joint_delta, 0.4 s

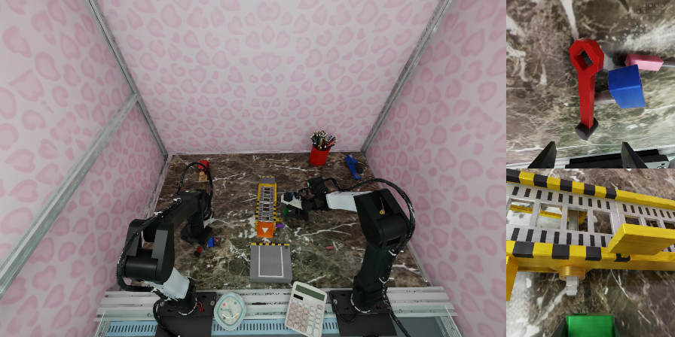R joints 16 111 57 -12 -42 -57, 347 -86 27, 12 73 -67, 99 -15 2, 37. L joints -7 90 54 -68 -3 12, 193 286 54, -25 8 -96, -33 -94 0, 55. Camera -122 59 876, 65 1 -76, -1 -100 -2

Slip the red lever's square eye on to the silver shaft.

R500510497510457495488 L500500500500500500501
